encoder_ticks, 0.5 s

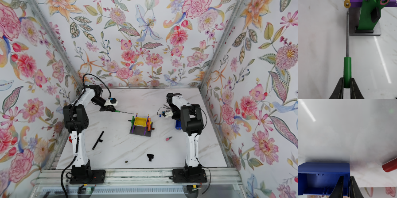R joints 9 127 95 -69 21 -64, 383 -304 36, -11 -39 -92, 97 -26 -1, 12. L joints 1 134 117 -82 41 104, 424 203 108, -10 -65 -76, -99 17 -1, 12. Camera -120 -61 901, 64 0 -77, -1 -100 0
2151,3495,3133,1264,2291,1320,12,2061,3568,3380,1115,2510,3228,12

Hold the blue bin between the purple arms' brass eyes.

2156,3483,3154,1239,2291,1335,0,2061,3568,3380,1115,2510,3228,0
